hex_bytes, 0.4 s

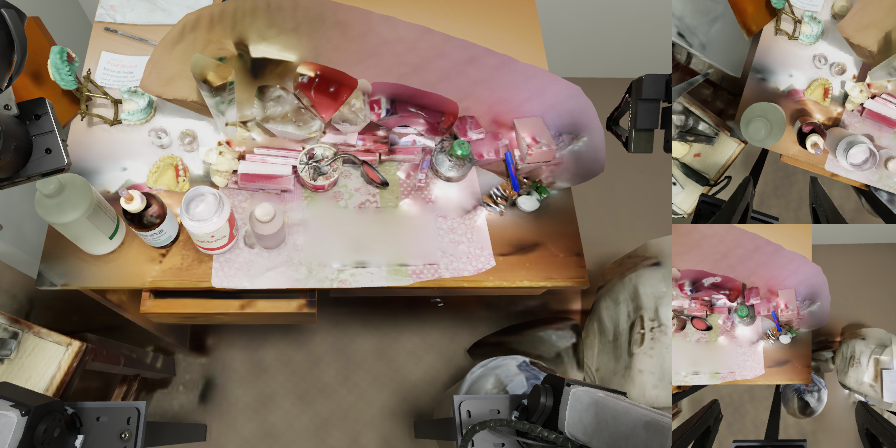R 330 396 275, 1 87 48, 100 -1 0, 93. L -296 461 263, -14 91 39, 94 1 33, 41. Camera 720, 3 92 39, 100 -3 0

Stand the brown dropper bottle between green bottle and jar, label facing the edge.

8008008008008008000007FC7F78018008008008FB
